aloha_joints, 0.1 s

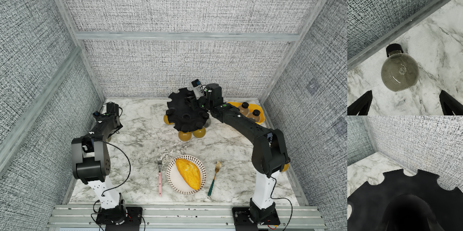R joints 24 113 94 -4 -15 -5, 519 -18 252, 70 60 -39, 65 -76 -1, 38. L joints 9 103 72 -37 -27 -40, 391 438 103, 27 50 -82, 81 -58 -8, 92. Camera -126 66 888, 63 0 -77, 0 -100 0
[0.151, 1.796, 1.259, -0.641, -0.475, -0.692, 0.99, 0.426, 1.968, 1.641, -0.076, -0.265, -0.094, 0.40]

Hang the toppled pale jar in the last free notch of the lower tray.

[0.176, 1.833, 1.291, -0.710, -0.443, -0.674, 1.00, 0.426, 1.968, 1.641, -0.076, -0.265, -0.094, 0.34]
